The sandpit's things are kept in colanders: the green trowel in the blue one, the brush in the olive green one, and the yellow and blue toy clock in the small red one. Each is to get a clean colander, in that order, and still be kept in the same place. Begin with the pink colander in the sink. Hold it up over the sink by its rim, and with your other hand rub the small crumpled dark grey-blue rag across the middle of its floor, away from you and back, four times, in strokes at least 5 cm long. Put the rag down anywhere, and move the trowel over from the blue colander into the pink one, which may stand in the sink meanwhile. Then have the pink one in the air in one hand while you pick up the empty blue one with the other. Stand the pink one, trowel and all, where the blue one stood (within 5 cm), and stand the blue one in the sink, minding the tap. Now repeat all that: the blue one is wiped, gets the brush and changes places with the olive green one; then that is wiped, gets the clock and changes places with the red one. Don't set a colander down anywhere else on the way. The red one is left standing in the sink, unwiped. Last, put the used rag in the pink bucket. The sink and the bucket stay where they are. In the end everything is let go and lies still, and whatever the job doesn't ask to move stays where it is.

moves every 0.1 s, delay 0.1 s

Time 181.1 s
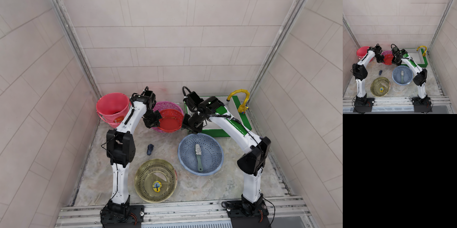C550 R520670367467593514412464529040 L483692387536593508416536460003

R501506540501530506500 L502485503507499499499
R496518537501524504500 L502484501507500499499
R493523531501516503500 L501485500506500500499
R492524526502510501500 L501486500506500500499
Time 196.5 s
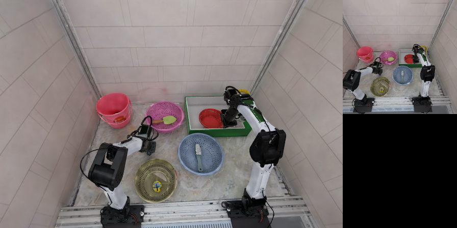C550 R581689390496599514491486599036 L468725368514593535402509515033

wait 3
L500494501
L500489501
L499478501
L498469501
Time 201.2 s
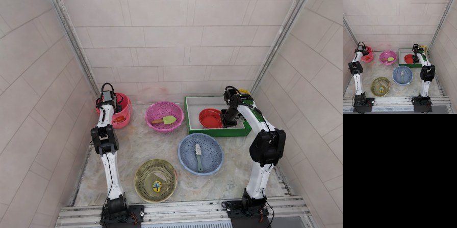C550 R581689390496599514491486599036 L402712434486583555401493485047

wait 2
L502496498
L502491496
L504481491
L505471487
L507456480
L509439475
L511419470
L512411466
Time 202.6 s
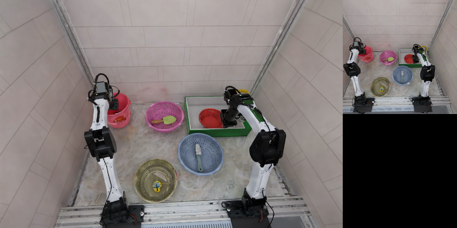C550 R581689390496599514491486599036 L405685422486582555401493485047

L518461431499500497509
L520473428500500498509
L519485432502500499509
L516491441504501500500
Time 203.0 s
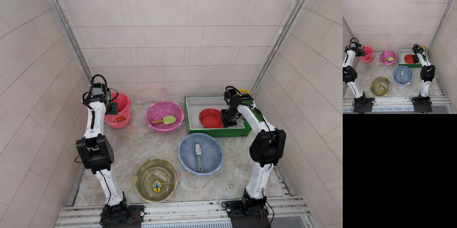C550 R581689390496599514491486599036 L411677401487585551401493485057

L513494453505501501500
L512495462505501501500
L509494473505501502500
L508493478505501502500
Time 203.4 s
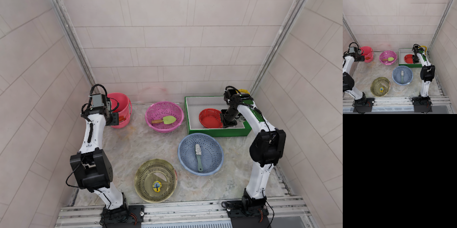C550 R581689390496599514491486599036 L415678385487585550401494485060

L505491487505501501500
L504490491504501501500
L503489495504501501500
L504491495503501501500
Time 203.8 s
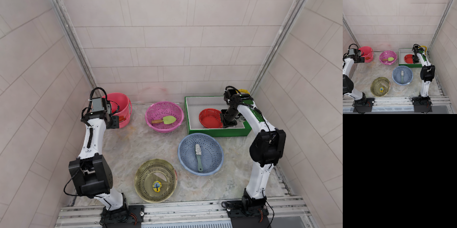C550 R581689390496599514491486599036 L415679382486584552401493485060

L503491494503501501500
L503491493
L503492494
L502494497
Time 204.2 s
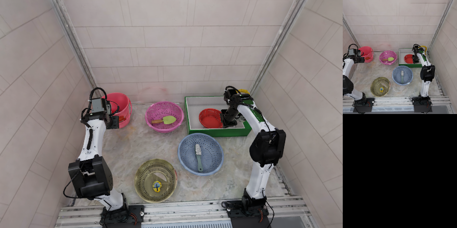C550 R581689390496599514491486599036 L416677381486583553401493484060

L501499499
L501502500
L501503500
L501502500
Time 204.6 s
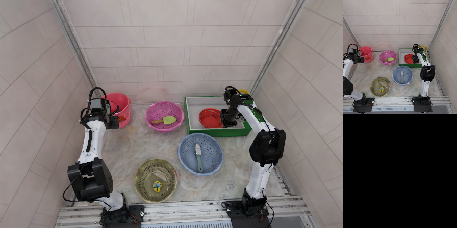C550 R581689390496599514491486599036 L416676381485582555401493484060

hold
hold
hold
hold
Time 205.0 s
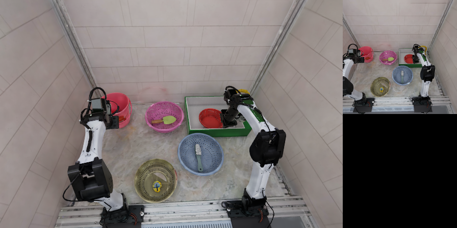C550 R581689390496599514491486599036 L416676381486583555401493485060

hold
hold
hold
hold
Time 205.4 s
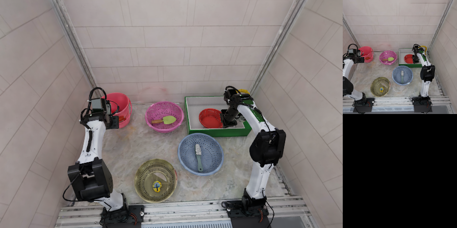C550 R581689390496599514491486599036 L416676381486583555401493485060

hold
hold
hold
hold
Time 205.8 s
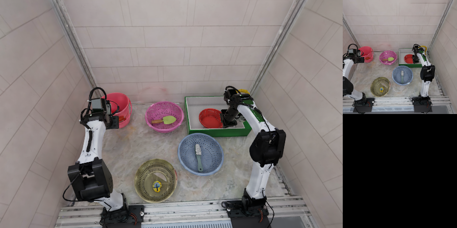C550 R581689390496599514491486599036 L416676381486583555401493485060

done
